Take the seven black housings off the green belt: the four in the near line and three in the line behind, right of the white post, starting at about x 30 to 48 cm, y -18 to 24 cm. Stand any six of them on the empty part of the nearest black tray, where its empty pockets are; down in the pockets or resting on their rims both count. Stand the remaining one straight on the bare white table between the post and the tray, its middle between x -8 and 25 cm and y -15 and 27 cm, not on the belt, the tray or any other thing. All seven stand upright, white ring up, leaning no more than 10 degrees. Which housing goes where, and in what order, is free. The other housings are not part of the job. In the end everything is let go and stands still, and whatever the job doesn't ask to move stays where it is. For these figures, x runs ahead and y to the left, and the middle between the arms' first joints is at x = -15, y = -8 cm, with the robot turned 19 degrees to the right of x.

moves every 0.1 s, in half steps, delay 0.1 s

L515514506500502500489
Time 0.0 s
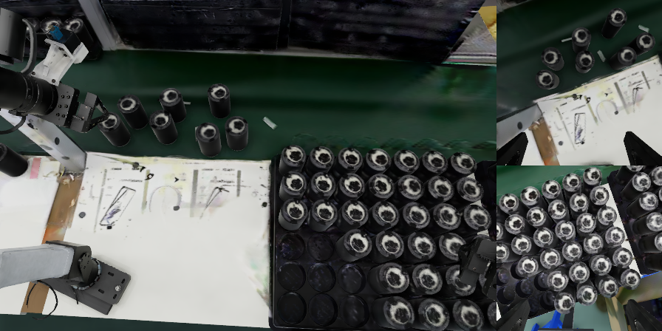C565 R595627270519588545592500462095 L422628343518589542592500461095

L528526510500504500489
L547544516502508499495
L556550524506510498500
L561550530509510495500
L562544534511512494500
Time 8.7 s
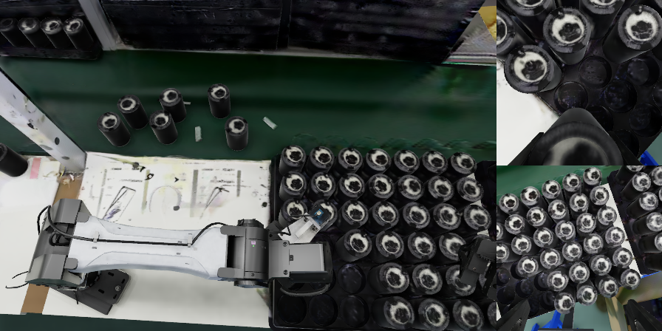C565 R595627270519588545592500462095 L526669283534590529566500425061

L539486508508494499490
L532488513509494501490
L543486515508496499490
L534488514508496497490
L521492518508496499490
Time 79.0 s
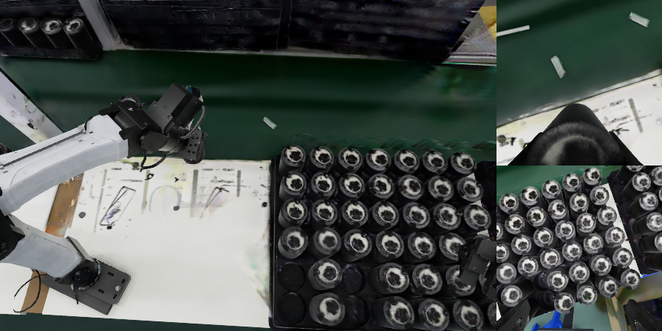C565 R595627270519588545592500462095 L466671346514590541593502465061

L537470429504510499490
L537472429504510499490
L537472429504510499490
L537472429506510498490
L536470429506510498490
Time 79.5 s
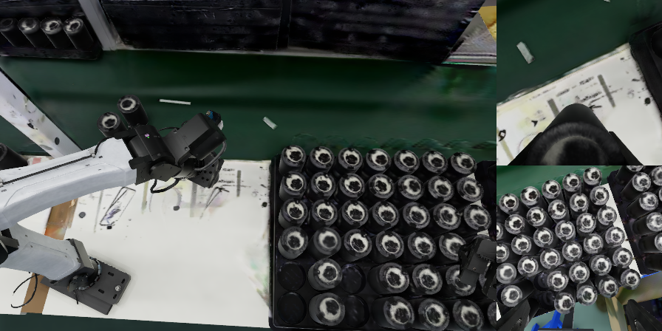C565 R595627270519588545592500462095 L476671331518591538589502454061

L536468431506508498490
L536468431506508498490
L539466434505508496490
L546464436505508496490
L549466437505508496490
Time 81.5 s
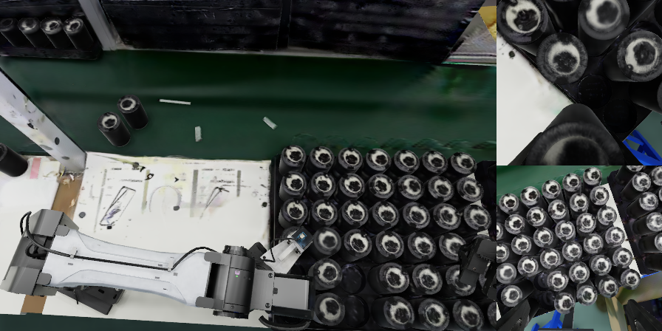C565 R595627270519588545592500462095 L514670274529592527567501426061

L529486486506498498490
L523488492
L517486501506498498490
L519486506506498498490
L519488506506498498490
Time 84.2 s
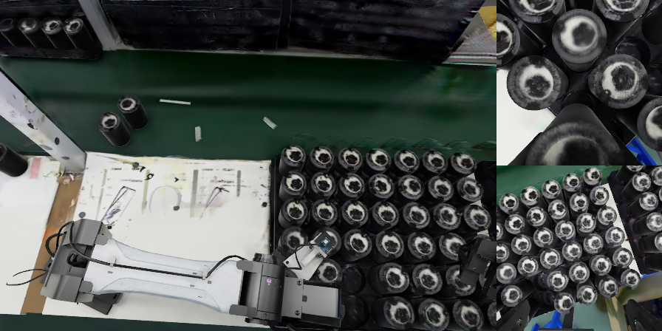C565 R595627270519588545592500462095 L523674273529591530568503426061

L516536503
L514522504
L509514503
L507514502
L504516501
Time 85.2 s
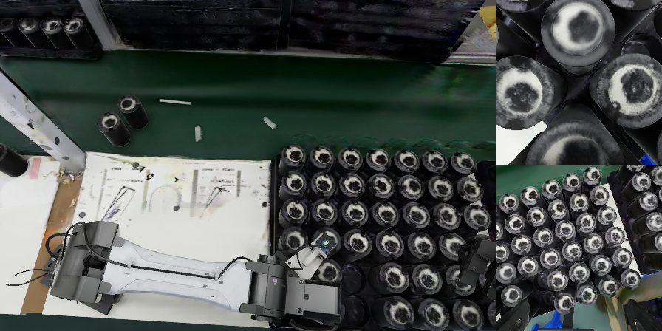C565 R595627270519588545592500462095 L525680274530590531568503426061

L498530494508500491490
L499520496508500491490
L499504496506498492514
L497504497503500495512
L499504496499500496511
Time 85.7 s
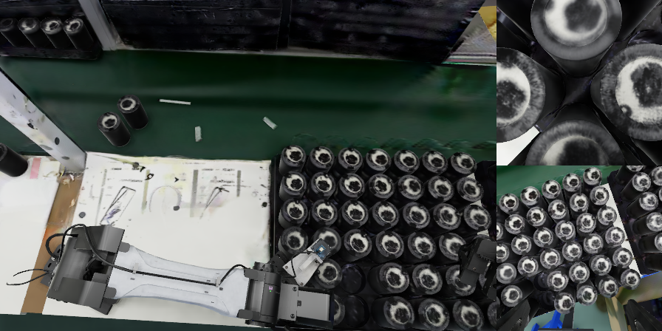C565 R595627270519588545592500462095 L525685274533588535568504426066

L498500494
L500498494
L498498494
L492474490
L489450487
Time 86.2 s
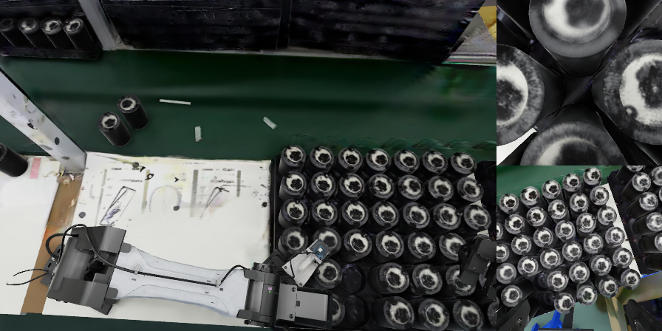C565 R595627270519588545592500462095 L525686274533588535568504426072

L486422484
L483404480
L477396487499494496512
L463400496499492498512
L443422519499488503507
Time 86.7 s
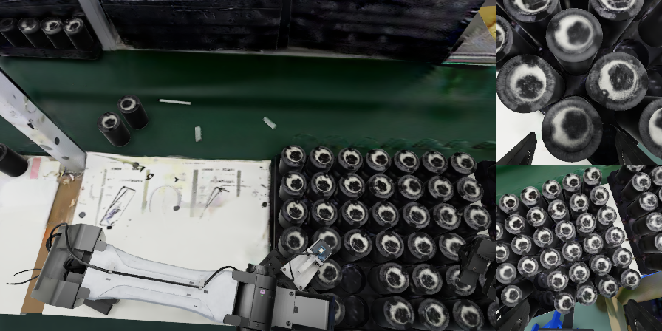C565 R595627270519588545592500462095 L523673272535587534567502426080

L429442534499486504500
L423466547499484504500
L416488559500482506500
L418502565500480506500
L424502563501482504500
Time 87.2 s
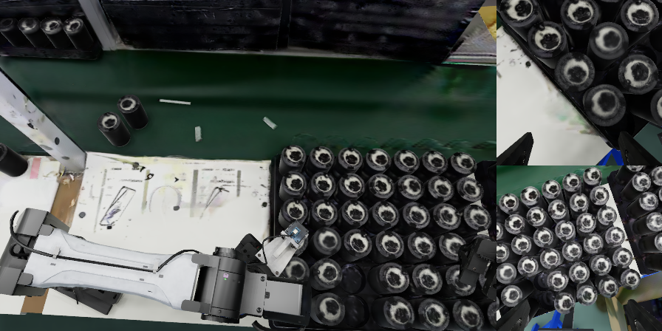C565 R595627270519588545592500462095 L511664278532587537573502431084

L429500559500482500500
L435494559499482498500
L439494558499480496500
L441494557499480496500
L439498556499480498500
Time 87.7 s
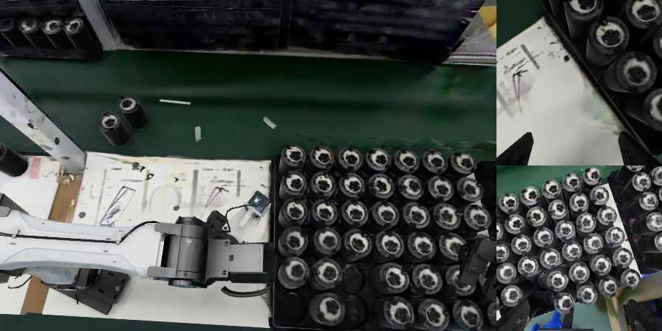C565 R595627270519588545592500462095 L494664291526588541581504441084

L437498557499480498500
L437500557499480498500
L437500557499480498500
L436500555499480498500
L438500554499480498500
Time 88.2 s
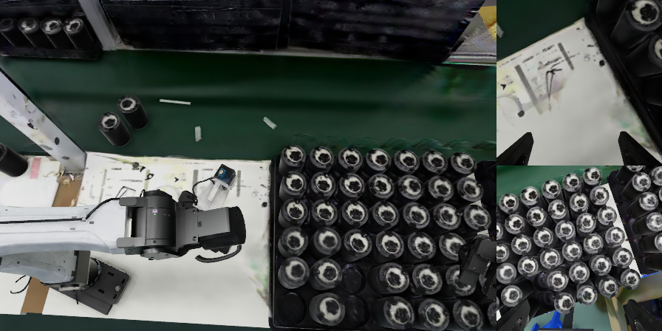C565 R595627270519588545592500462095 L482664302521587544588503452084

L437502552500482500500
L437502552498482501500
L437504552498484501500
L437504552498484501500
L438504548496486501500
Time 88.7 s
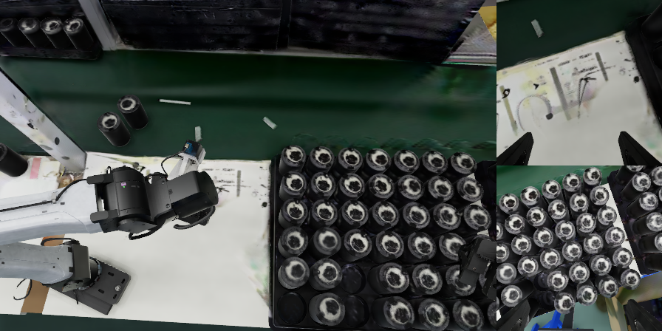C565 R595627270519588545592500462095 L468664314514587548594502467084

L440504547496486501500
L442504547496488499500
L442506547496488499500
L444506548496488499500
L444506548496490499500
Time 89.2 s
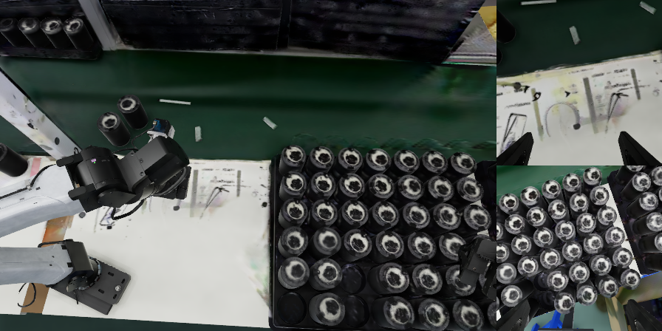C565 R595627270519588545592500462095 L452664327506587549599503484084

L446506547496490499500
L446506547497492499500
L449504549497492499500
L449504551497492497500
L450504552497494497500
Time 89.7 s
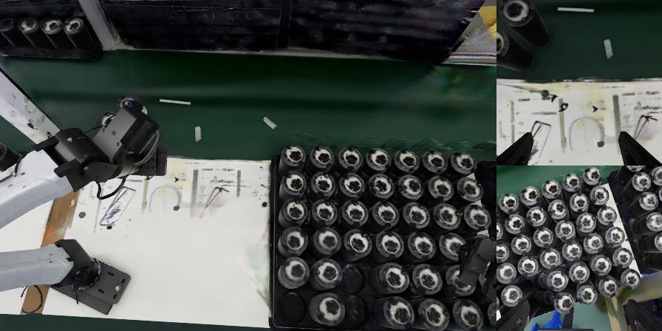C565 R595627270519588545592500462095 L439665336499587549600504496084

L450504552499494496500
L452506554499496496500
L456506557497496497500
L454508559497498497500
L456504563499498496500
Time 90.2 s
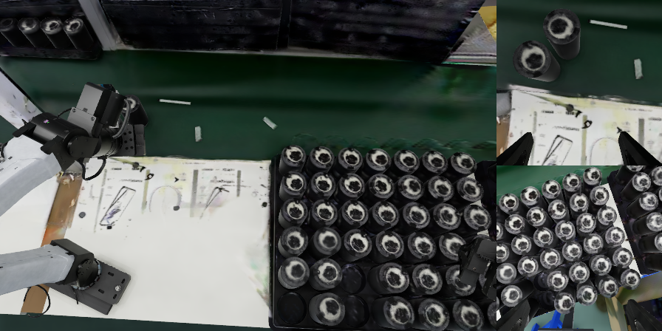C565 R595627270519588545592500462095 L424667347492588546600504508084

L457498569503498495500
L460496570504500494500
L480496555506504494500
L485500549506504494500
L487500549506506494500
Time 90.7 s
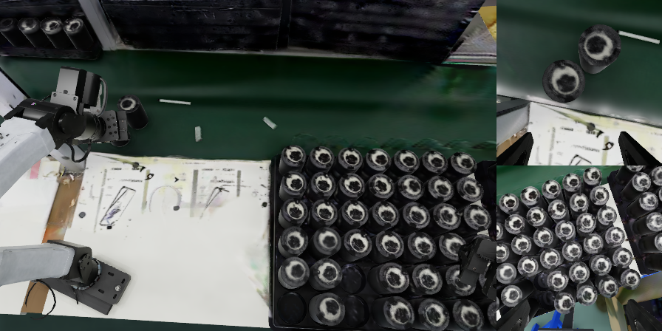C565 R595627270519588545592500462095 L414669355489589545599505514084

L480504549504502494500
L487502542504504494500
L494498540506506494500
L498498539506506494500
L497500537504506494500
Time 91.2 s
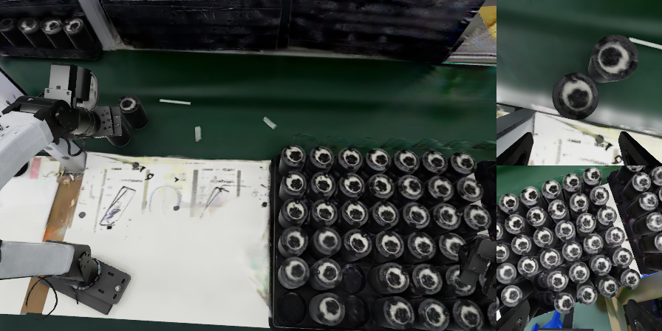C565 R595627270519588545592500462095 L408672359489589545599505515084

L499500534504506494500
L500498532506506494500
L500496532507504496500
L500498532505504496500
L501502527504504494500
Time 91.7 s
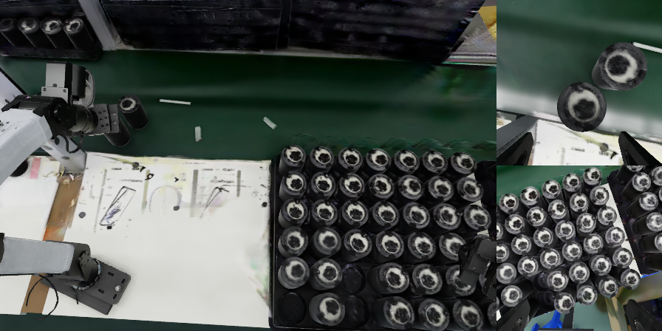C565 R595627270519588545592500462095 L406673362489588545599504514084

L504498524504504494500
L505492522504504494500
L509494520504504494500
L508494518503504495500
L508494518503504495500
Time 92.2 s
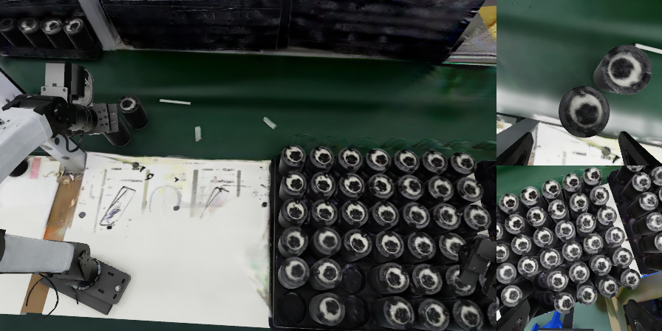C565 R595627270519588545592500462095 L405674363490588545599504514084

L508494516503504497500
L506494511
L502496506
hold
hold
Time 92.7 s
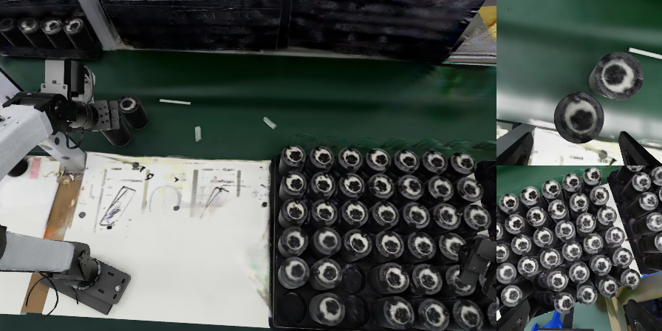C565 R595627270519588545592500462095 L406673365492588547599502512084

hold
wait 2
L498524507
L496548514
L496572518
L495590516
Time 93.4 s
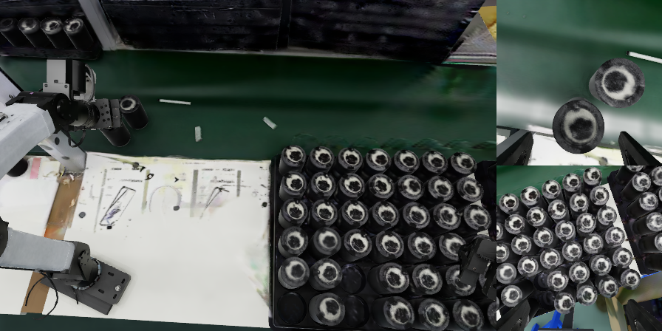C565 R595627270519588545592500462095 L406677368492588548599502513084

L497576509
L500552506
L501526502
L501516497
L499516492
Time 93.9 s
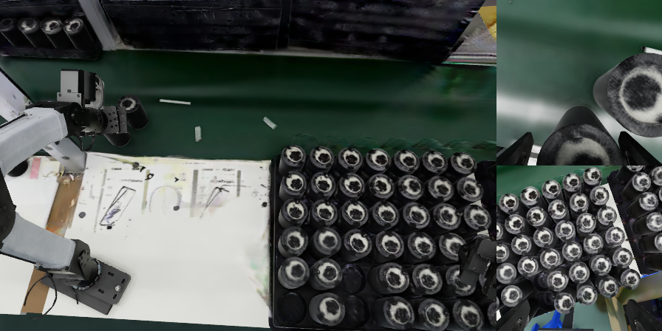C565 R595627270519588545592500462095 L406686371492587548599502513084

L500518487
L499520485
L501520483
L501520483496500499460
L499518485496500499460
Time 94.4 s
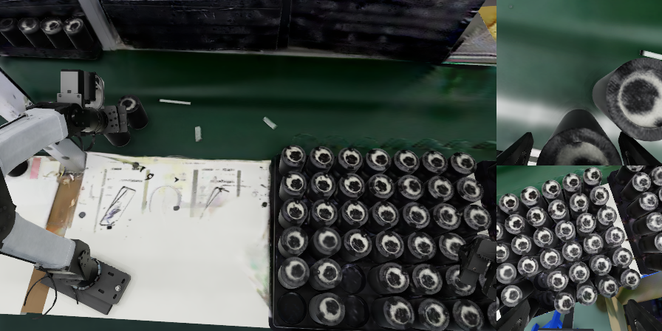C565 R595627270519588545592500462095 L406687370492587548599502512065

L499510492497500499460
L499508492497498499460
L499508492497498499460
L499508492496498499460
L501484478
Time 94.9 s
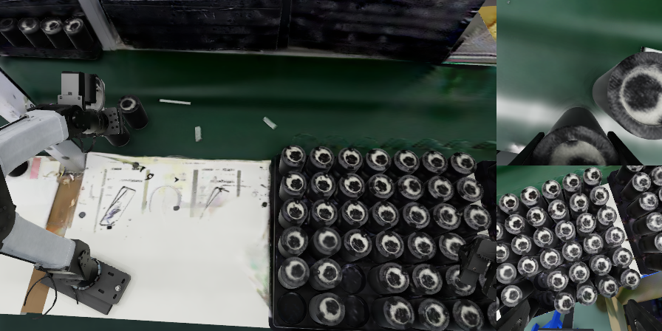C565 R595627270519588545592500462095 L406687370492587548599502512061

L501460466
L503436453
L506414448
L515404449504502499490
L521404449504504499490
L537414446504508499490
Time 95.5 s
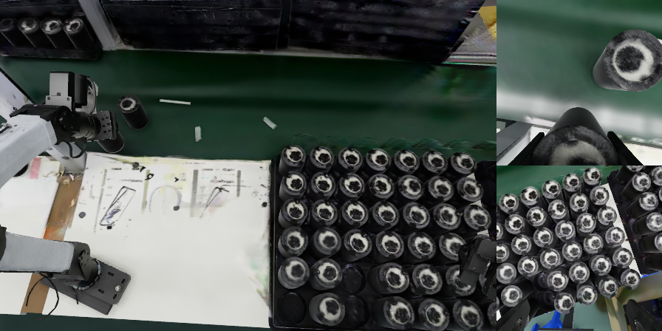C565 R595627270519588545592500462095 L406679361493589545599502511061

L544422443504508499490
L553442438504508499490
L555456436502508499490
L554468434503508501490
L553482430501506502490
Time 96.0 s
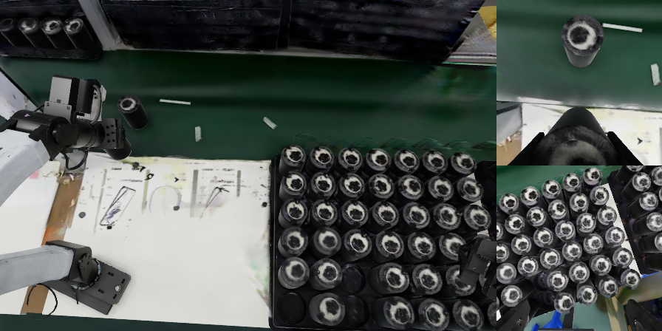C565 R595627270519588545592500462095 L417669350499588547600501501061

L550488429499506503490
L549486433501504502490
L546484436503504501490
L546484434503504501490
L544484435503504501490
